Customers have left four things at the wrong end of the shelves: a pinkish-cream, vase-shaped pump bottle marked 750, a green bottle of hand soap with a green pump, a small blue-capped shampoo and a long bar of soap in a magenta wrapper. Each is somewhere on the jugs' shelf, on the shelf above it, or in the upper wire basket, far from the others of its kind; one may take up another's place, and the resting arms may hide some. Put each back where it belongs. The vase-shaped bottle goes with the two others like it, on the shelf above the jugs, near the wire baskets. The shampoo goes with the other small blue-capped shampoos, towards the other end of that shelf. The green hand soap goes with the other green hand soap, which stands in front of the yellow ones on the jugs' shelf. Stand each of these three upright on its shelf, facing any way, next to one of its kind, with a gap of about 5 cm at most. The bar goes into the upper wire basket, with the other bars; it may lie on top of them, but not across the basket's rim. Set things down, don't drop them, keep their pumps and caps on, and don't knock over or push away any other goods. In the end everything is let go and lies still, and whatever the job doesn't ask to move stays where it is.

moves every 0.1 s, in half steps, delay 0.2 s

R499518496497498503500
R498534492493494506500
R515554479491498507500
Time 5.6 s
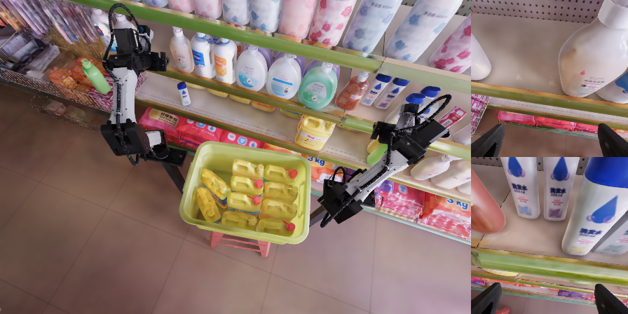C563 R649672368522552583597497476094 L426656442520557580597497478094

R528566467491504507500
R520552474495500505500
R519544478498498501500
R526538480501498498500
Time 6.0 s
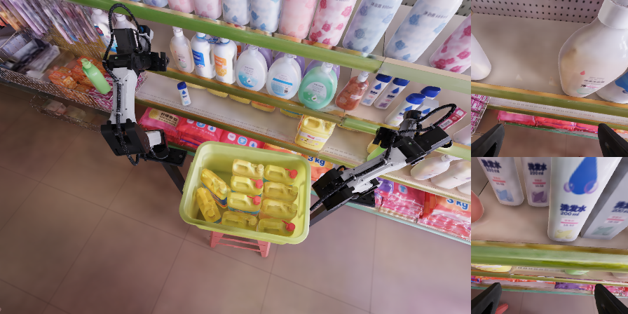C563 R656681363529557577594497467094 L426656442520557580597497478094

R542546473501504498500
R548550472503506497500
R552546477505504495500
R558540477506506490500
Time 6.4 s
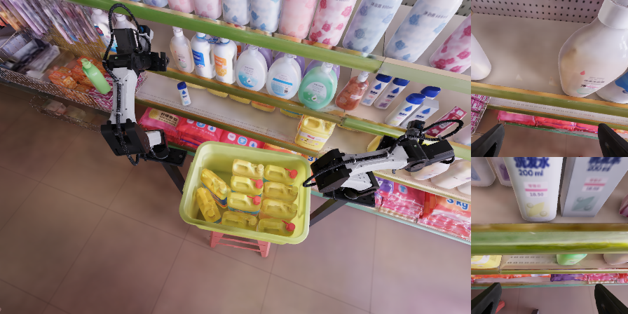C563 R662689357533560573592498461094 L426656442520557580597497478094

R563538480509506489500
R569538478509506487500
R567536481511506487500
R570534482511508487500
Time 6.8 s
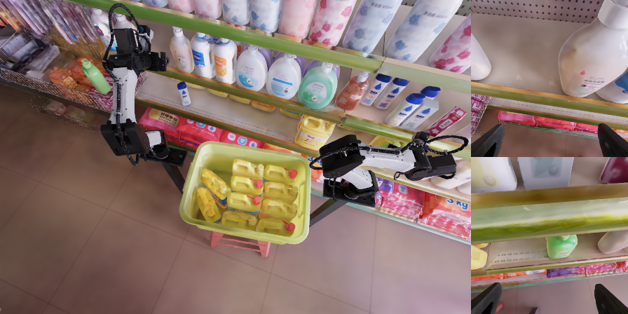C563 R671699352537560571588501453094 L426656442520557580597497478094

R572534482513510486500
R572532482513510486500
R576532481515512485500
R578532480515514485500
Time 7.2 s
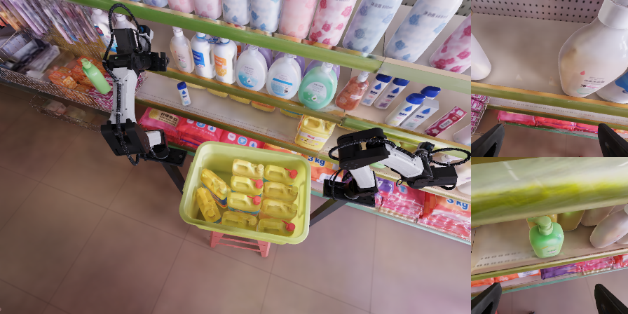C563 R681708348541559569585503447094 L426656442520557580597497478094

R574528481515514485500
R576528481512516484500
R578528480512518484500
R577532478510518485500
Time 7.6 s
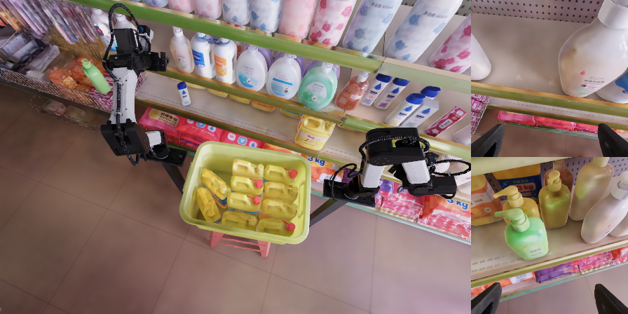C563 R690718344546557568580505441094 L426656442520557580597497478094

R583528478510520483500
R590522479509520481500
R597520483509524479500
R602516486506524477500
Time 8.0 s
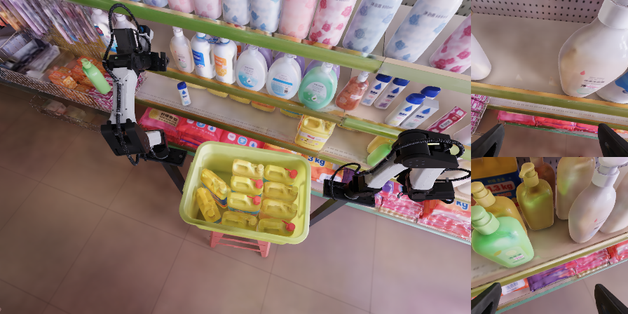C563 R700727342552554566575508434094 L426656442520557580597497478094

R606506486505524474500
R590488493503518474500
R573488500504516478500
R557494509505514482500
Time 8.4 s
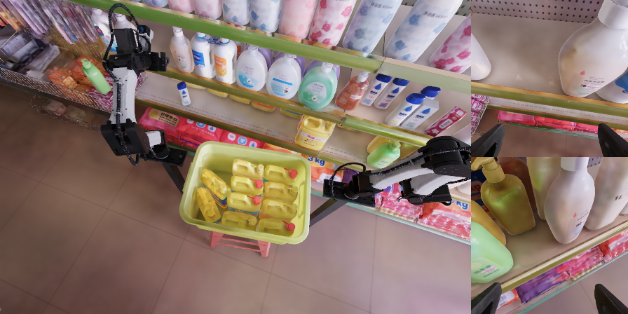C563 R710735340561551561567508426094 L426656442520557580597497478094

R547506512505512488500
R538504510503510489500
R536496509503508489500
R532494510503506489500
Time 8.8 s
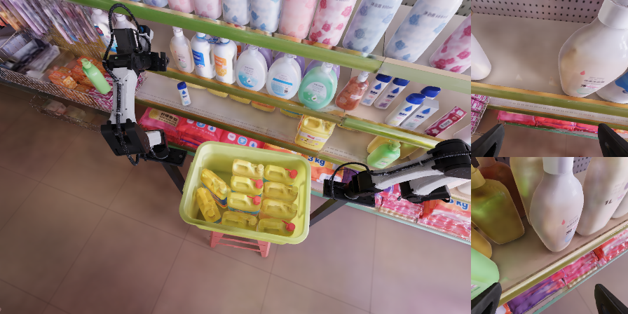C563 R715738342565549558563507423094 L426656442520557580597497478094

R524498512504504491500
R520500513502504493500
R519496509502502493500
R517496510502502493500
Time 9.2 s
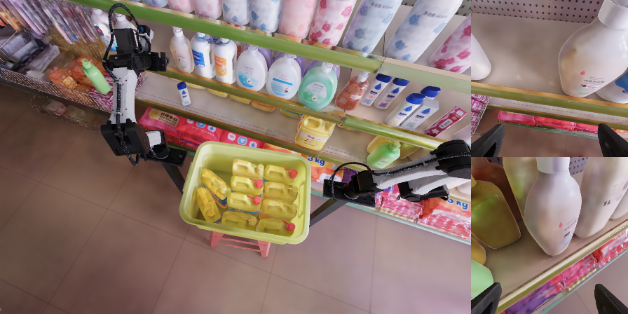C563 R717739343567548557562507422094 L426656442520557580597497478094

R513498511503500495500
R510500512
R511496509
R512494505
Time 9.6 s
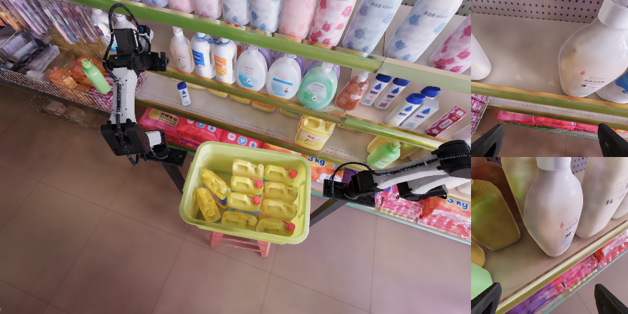C563 R717740344567548557562508422094 L426656442520557580597497478094

R513492502500500494500
R513492502
R513494502
R509494504
R505496505
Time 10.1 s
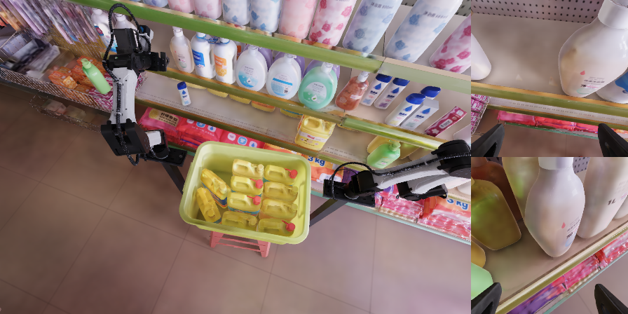C563 R718740344567547557562507422094 L426656442520557580597497478094

R502498501
hold
hold
hold
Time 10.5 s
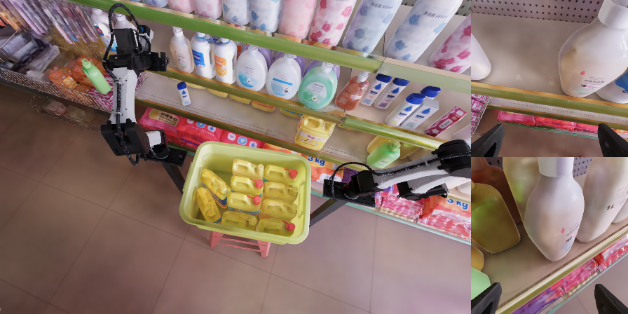C563 R718739345568546557562506422094 L426656442520557580597497478094

hold
R515496496499514498500
R529492492497526497500
R540486503497536490500
R544480510497540488500
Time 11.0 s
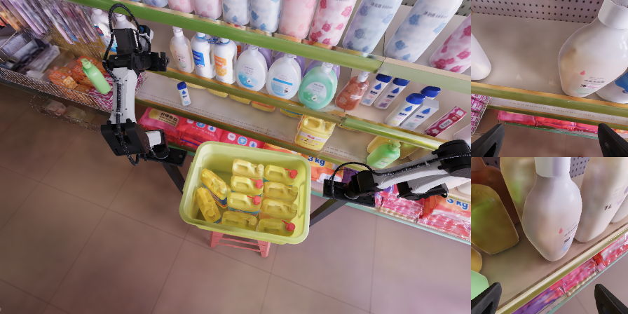C563 R720739345570546554559505419094 L426656442520557580597497478094

R542480517500540485500
R542478515501540483500
R536482511503538482500
R531486508503536482500
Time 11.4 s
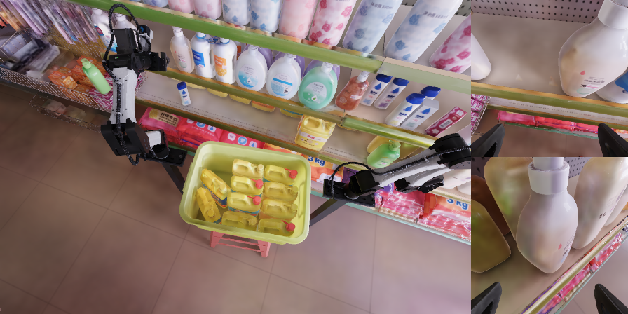C563 R724738351579543543547502412094 L426656442520557580597497478094

R533486507503532482500
R534486511504528484500
R542490515504520484500
R549494519504512486500
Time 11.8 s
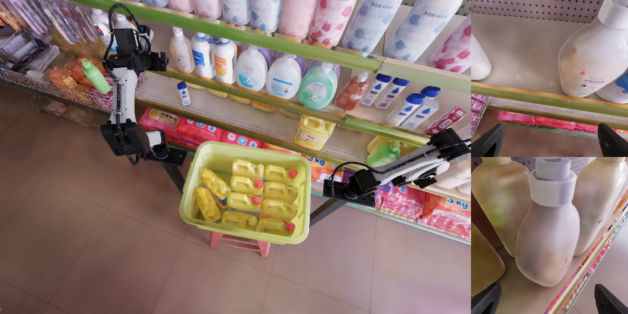C563 R728739355586539533536500407094 L426656442520557580597497478094

R549502513504508491500
R546504508502506493500
R537504506501504496500
R530508504501504496500
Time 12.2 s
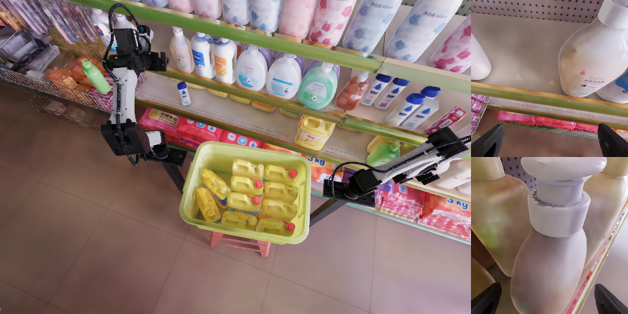C563 R736739359589532531533500406094 L426656442520557580597497478094

R520510511499496498485
R511512518498488501485
R502508520498476501491
R493510521496464501500
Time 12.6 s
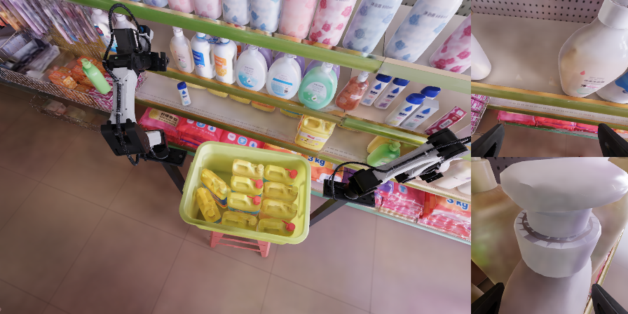C563 R741739360590529532533500406081 L426656442520557580597497478094

R487510520497450503500
R482512518497442503500
R483508515497440503500
R482502518496438501500
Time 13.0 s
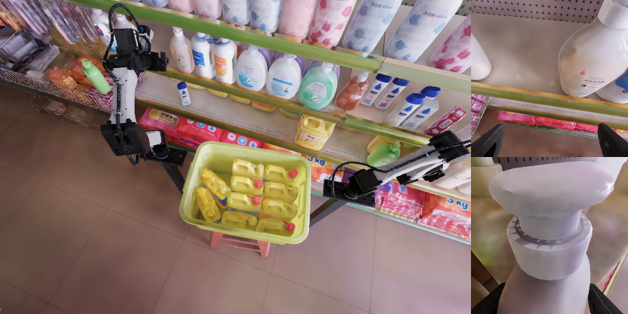C563 R741738360585528544546500411080 L426656442520557580597497478094

R482500518496440501500
R482496518496442501500
R482496516498446501500
R479496514499450502500
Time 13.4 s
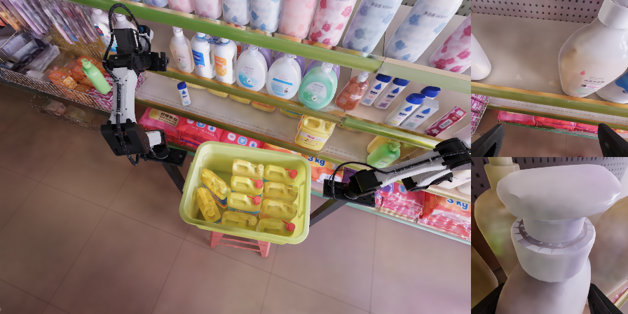C563 R742738360573527563565500424080 L426656442520557580597497478094

R479494512499452502500
R478494510499454502500
R477496508499456502500
R475496507499458504500
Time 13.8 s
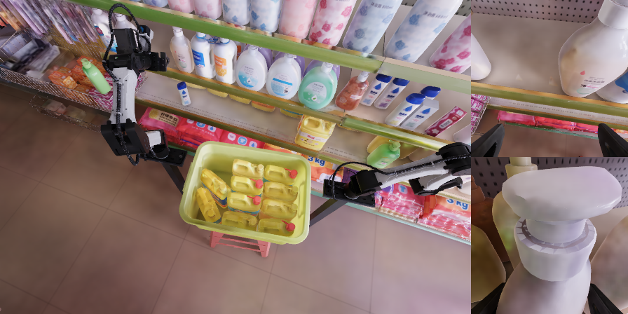C563 R742738360560527575578499438080 L426656442520557580597497478094

R474500505502460506500
R474504503502462506500
R478504502502468506500
R482504501502472506500
